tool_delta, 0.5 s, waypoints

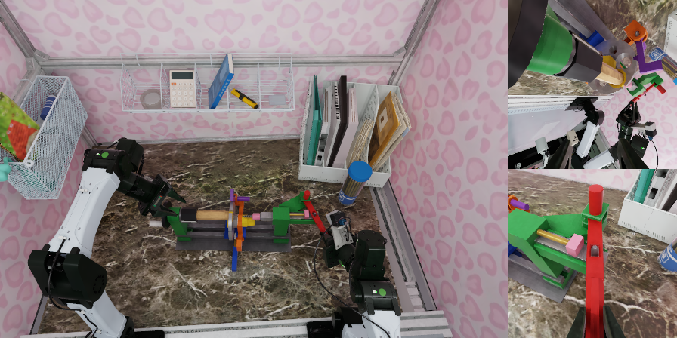R 205 804 335, -32 53 78, 93 1 38, 16. L -208 733 385, 69 72 -6, 56 -48 67, 40. Camera 979, 0 82 57, 100 0 0

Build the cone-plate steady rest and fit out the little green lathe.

R500500500500500500498 L525462466480494471501
